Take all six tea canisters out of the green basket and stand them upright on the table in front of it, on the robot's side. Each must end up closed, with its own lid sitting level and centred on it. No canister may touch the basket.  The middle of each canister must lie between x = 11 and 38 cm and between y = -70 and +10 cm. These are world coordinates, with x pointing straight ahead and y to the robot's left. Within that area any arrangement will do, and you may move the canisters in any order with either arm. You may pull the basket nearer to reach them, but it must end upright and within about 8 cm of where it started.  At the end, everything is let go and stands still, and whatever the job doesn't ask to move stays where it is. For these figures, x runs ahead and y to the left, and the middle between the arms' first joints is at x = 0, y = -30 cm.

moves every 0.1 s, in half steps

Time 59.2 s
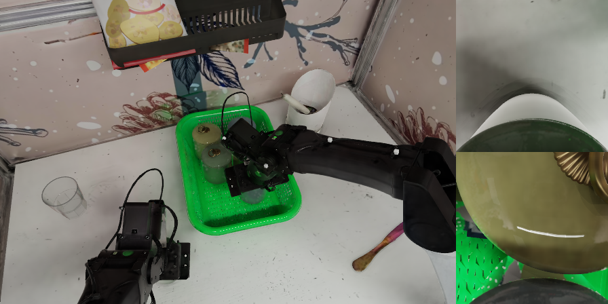C553 R514667350489593534595500530087 L463667302500593537600500501079

R501502497500500500476 L497502499500500500514
R501502497500500500476 L497502499500500500508
R501502497500500500485 L499502498500500500507
R501502497500500500485 L504502494
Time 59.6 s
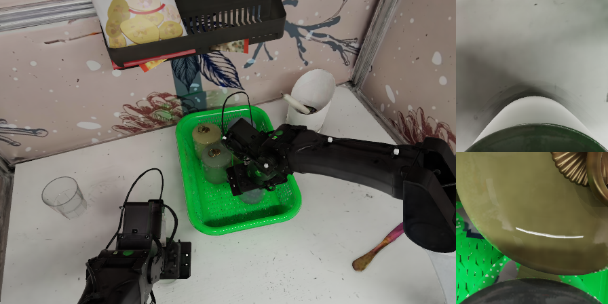C553 R514667350489593534595500530079 L462668302499593537600501501086

R501502497500500500485 L504500494
L504502494
R506480489 L504484483
R512458482 L503466472
R523410468 L502438460
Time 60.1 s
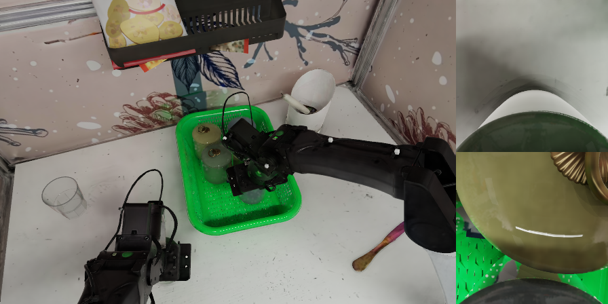C553 R515667350490594534595499530079 L462666301498593537600501502086

R536362456 L503416451
R539314449 L504390455
R532274452508502509490 L504370463
R529276440512494512490 L513372505497506499500
